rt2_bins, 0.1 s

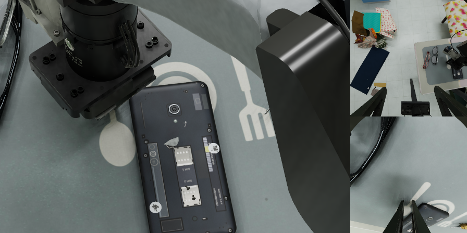R 341 6 16, -3 -2 -100, 60 -80 -1, 17. L 278 311 308, 47 1 -88, 3 -100 1, 92. Camera 6 1 682, 43 -8 -90, -4 -100 7

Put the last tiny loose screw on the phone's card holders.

0 128 128 128 128 128 128 223 128 128 128 128 128 128 0
